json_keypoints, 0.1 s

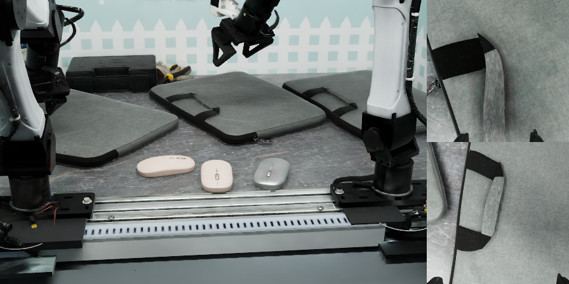R 354 -66 165, 48 30 -83, 57 -82 3, 78. L 269 342 81, 46 25 -85, 45 -89 -2, 45. Camera -865 74 502, 91 -7 -40, -8 -100 0
{"right": {"points": [297.0, -102.2, 264.4, 326.2, -25.7, 164.0, 381.8, -106.3, 166.5]}, "left": {"points": [213.6, 311.6, 183.6, 283.4, 313.0, 80.8, 254.4, 370.7, 82.2]}}

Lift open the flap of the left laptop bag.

{"right": {"points": [300.7, -97.9, 267.3, 329.9, -16.5, 170.8, 387.6, -95.7, 171.1]}, "left": {"points": [218.1, 311.7, 188.9, 291.9, 314.3, 88.9, 262.4, 371.7, 89.5]}}
